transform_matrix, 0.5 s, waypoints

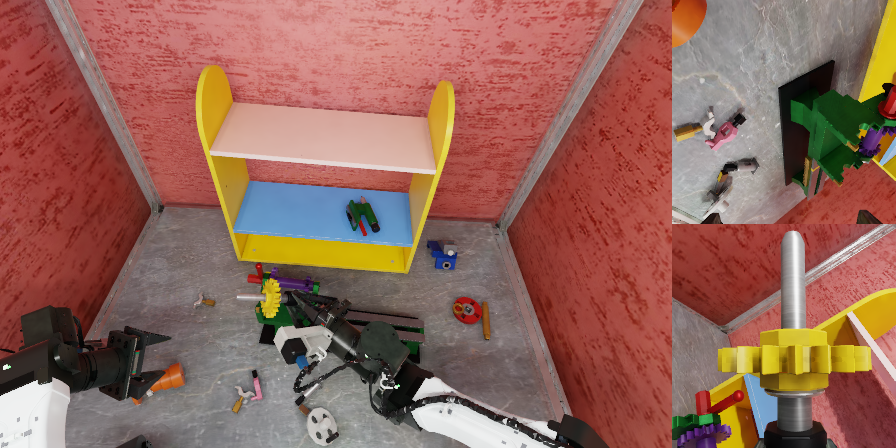R 257 37 303, 59 81 6, 40 -35 85, 27. L 181 290 203, 49 -45 -75, 81 -7 58, 63. Camera -60 -33 882, 66 0 -75, 4 -100 3
right matrix: -0.705 0.397 0.588 0.257 0.473 -0.354 0.807 0.037 0.529 0.846 0.062 0.303; gripper: 0.027
left matrix: 0.312 0.814 0.490 0.181 0.892 -0.074 -0.446 0.290 -0.327 0.576 -0.749 0.203; gripper: 0.063

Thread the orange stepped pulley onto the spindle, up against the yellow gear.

right matrix: -0.703 0.400 0.588 0.257 0.475 -0.351 0.807 0.037 0.529 0.847 0.057 0.301; gripper: 0.000
left matrix: -0.069 0.922 0.382 0.170 0.897 0.225 -0.381 0.342 -0.437 0.316 -0.842 0.156
